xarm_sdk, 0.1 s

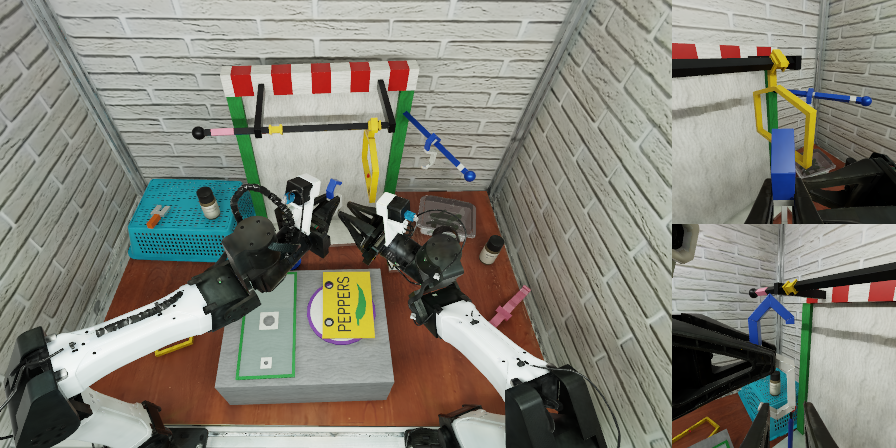R 335 -84 374, 55 79 25, 81 -58 3, 23. L 331 -49 408, 81 -59 5, -59 -81 0, 12. Camera -115 -57 903, 62 0 -78, 0 -100 1
right.set_servo_cartesian([335.2, -84.1, 373.7, 7.8, -75.5, -133.0])
right.set_gripper_position(218)
left.set_servo_cartesian([330.9, -48.6, 408.2, 3.6, -87.1, 140.5])
left.set_gripper_position(110)

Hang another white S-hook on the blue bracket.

right.set_servo_cartesian([343.0, -76.0, 383.4, 11.0, -74.5, -136.7])
right.set_gripper_position(232)
left.set_servo_cartesian([330.9, -48.6, 408.2, 5.1, -87.1, 139.1])
left.set_gripper_position(0)
